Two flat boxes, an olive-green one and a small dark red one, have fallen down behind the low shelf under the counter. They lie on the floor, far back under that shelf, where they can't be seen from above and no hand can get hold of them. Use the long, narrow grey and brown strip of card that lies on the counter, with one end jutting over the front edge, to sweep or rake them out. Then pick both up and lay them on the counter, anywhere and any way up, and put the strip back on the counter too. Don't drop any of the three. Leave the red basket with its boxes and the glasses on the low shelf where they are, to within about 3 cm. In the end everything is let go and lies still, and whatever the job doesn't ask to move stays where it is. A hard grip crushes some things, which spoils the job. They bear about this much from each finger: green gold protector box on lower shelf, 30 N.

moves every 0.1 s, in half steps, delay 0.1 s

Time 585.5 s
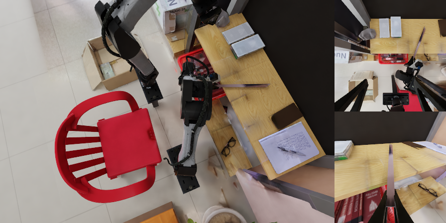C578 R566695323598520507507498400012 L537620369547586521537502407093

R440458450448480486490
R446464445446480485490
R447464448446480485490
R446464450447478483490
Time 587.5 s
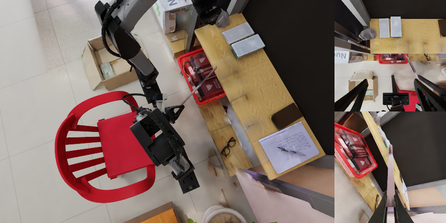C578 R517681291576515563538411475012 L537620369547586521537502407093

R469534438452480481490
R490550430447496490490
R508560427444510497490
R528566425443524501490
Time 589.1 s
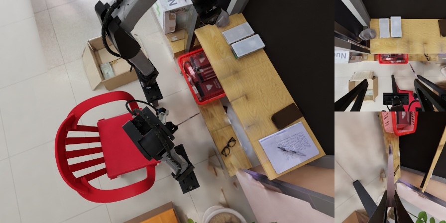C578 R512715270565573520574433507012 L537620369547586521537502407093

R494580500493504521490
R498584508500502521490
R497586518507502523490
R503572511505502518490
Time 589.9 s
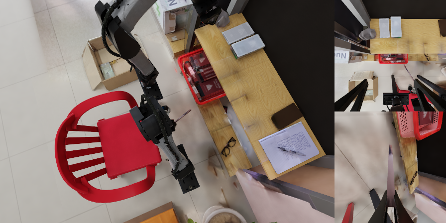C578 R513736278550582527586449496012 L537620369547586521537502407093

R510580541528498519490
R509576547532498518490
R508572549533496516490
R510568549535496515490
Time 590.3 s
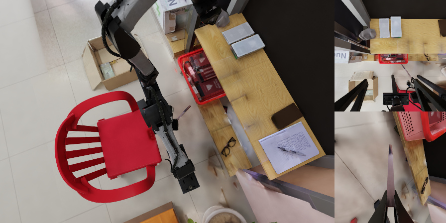C578 R516747284544582538590457489012 L537620369547586521537502407093

R513564552538494512490
R514562555539494508490
R518562550541492502490
R524560543541492496490
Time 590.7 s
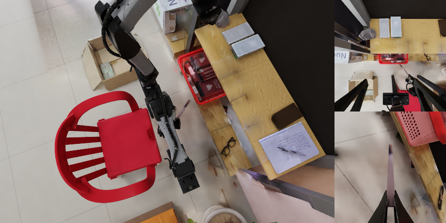C578 R519759291540576551592464483012 L537620369547586521537502407093

R531554535537494488490
R537548530537496482490
R537538524532498477490
R538534514527500473490
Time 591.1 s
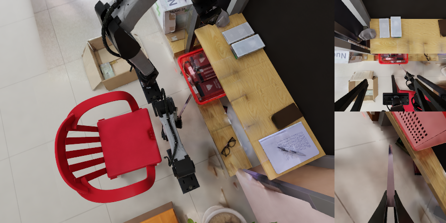C578 R524769296542564564590462479012 L537620369547586521537502407093

R539530502520502470490
R544528495514506467490
R548528488509508465490
R550528482504510461490
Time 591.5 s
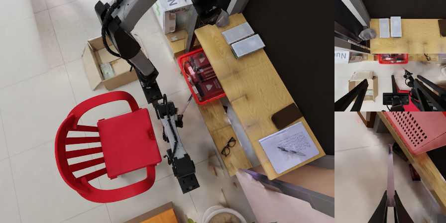C578 R528775299551551569584452474012 L537620369547586521537502407093

R551526476497512457490
R553526472491512455490
R554522469481514452490
R555520465474514450490
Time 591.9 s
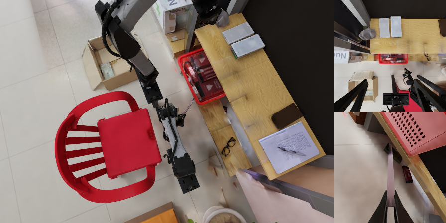C578 R534778301563540567572438470012 L537620369547586521537502407093

R552518462465514451490
R548518460460512454490
R538518457465510464490
R535518456464508468490
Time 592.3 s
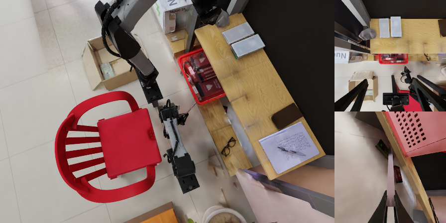C578 R539778302574533559556422474012 L537620369547586521537502407093

R531520453463508470490
R531520455465508470490
R532520458463508472490
R531518459459508471490
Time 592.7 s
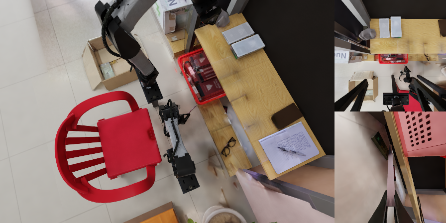C578 R542779301579531552545412484012 L537620369547586521537502407093

R529518459462506474490
R523516459470504480490
R516516461479504485490
R513518458484502491490
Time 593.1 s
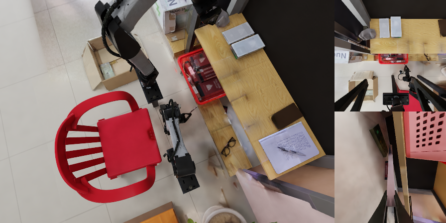C578 R544779301583530547537407493012 L537620369547586521537502407093

R511518459490502493490
R511518459491502495490
R510518461493502496490
R508514467495502496490
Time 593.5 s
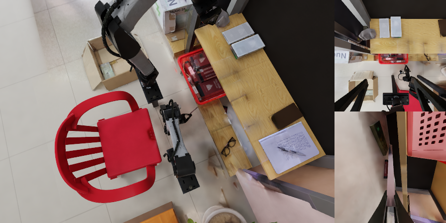C578 R545780298584530546535407497012 L537620369547586521537502407093

R505506483
hold
R498496506
R498496506
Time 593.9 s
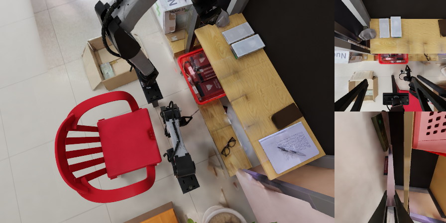C578 R546781295584530545534406498012 L537620369547586521537502407093

R498498506
R498498506
R499498504
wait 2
R499498504
R499498504
R499498504
R499498504
R499498504
R499498504
R499500504
R499500504
hold
R505502516503504503490
R509504530507506504490
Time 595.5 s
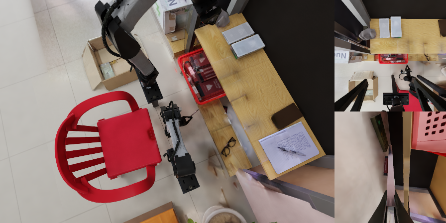C578 R545781296584529545534406497012 L537620369547586521537502407093

R515508540511510505490
R518508543511510505490
R517512541508508507490
R518514537506508508490
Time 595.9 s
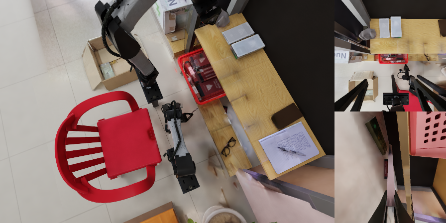C578 R548781304586527542536408487012 L537620369547586521537502407093

R519516533506506508490
R518518535505506510490
R518518537505504510490
R517522534503504509490
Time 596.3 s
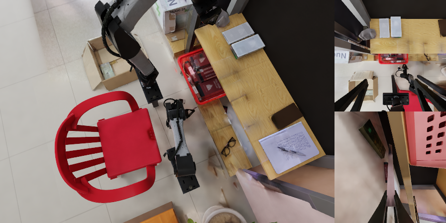C578 R551781311588527539537410478012 L537620369547586521537502407093

R521522534496502507490
R523522532487500507490
R527524527478496504490
R526526523470494503490
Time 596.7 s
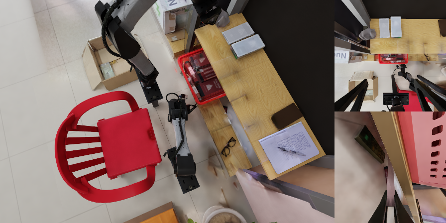C578 R555781318589527537538411475012 L537620369547586521537502407093

R520530517469492505490
R512534508469490507490
R506536502471490512490
R504536501477492514490
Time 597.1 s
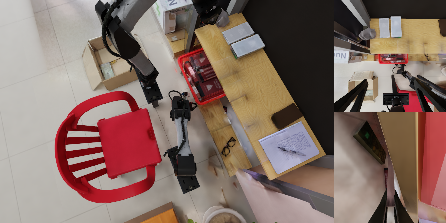C578 R558783320588532534539409484012 L537620369547586521537502407093

R505542506480494517490
R504546514484494518490
R494534505487494515490
R484526483484492512490
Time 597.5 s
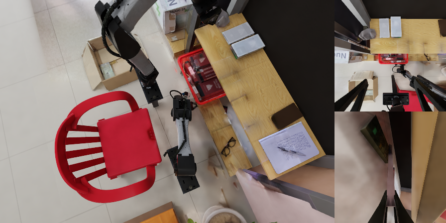C578 R559786323586538534544411490012 L537620369547586521537502407093

R476518457479490508490
R472510454474488509490
R467502458474486511490
R465498464473484513490
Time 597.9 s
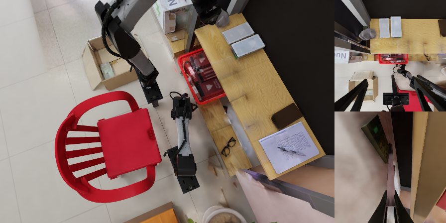C578 R557784316586541532544411495012 L537620369547586521537502407093

R462494467474484515490
R461492469478484518490
R459492469480486519490
R458492468481486521490
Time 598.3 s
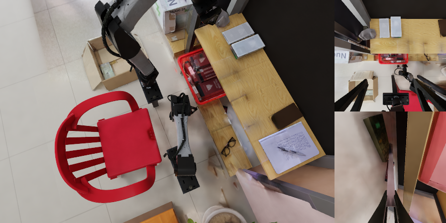C578 R554779310583546531547412505012 L537620369547586521537502407093

R454490467483486522490
R454486465483486522490
R454480467480488523490
R453476469478488525490
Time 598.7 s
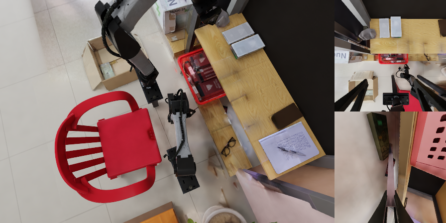C578 R549774304579553532552415513012 L537620369547586521537502407093

R454470471476488524490
R456468474471488525490
R458462474470488522490
R460456473468486522490
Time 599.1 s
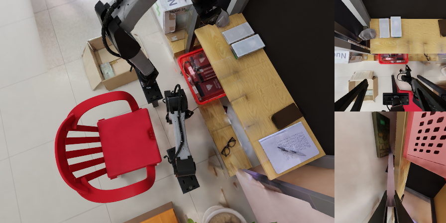C578 R544766301573561530557421522012 L537620369547586521537502407093

R468474475474488517490
R478490483481492513490
R487506488485494508490
R488510490487496507490
